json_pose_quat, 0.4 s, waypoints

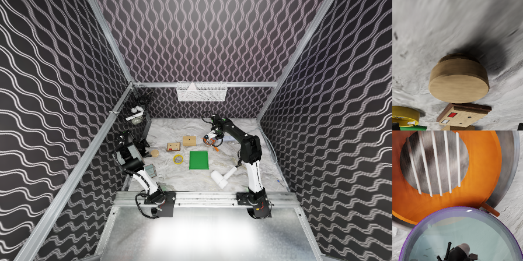R 462 -98 93, 32 4 -95, 85 43 31, 64. L 313 434 85, 17 -38 -91, 91 42 0, 92. Camera -126 58 887, 63 1 -78, 1 -100 -1
{"right": {"position": [0.462, -0.098, 0.093], "rotation": [0.127, 0.523, 0.836, 0.106], "gripper": 0.064}, "left": {"position": [0.313, 0.434, 0.085], "rotation": [0.179, 0.528, 0.822, -0.115], "gripper": 0.092}}

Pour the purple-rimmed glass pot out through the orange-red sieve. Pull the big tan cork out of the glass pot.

{"right": {"position": [0.463, -0.093, 0.099], "rotation": [0.246, 0.503, 0.827, 0.056], "gripper": 0.053}, "left": {"rotation": [0.179, 0.527, 0.822, -0.116], "gripper": 0.093}}
